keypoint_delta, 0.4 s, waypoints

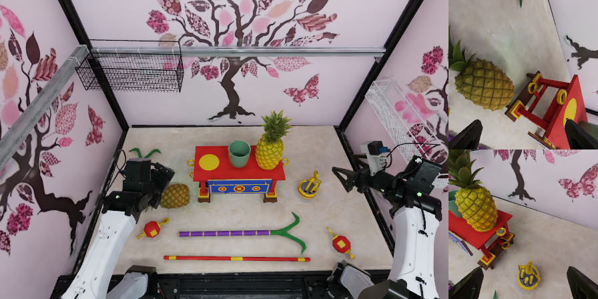R 384 580 417, -50 34 80, 85 0 53, 91. L -204 680 411, 15 72 68, 46 -66 59, 91. Camera 880, 0 77 63, 100 0 0

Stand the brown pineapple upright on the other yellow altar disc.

R500500500496500498504500502 L460533490417542496513520433
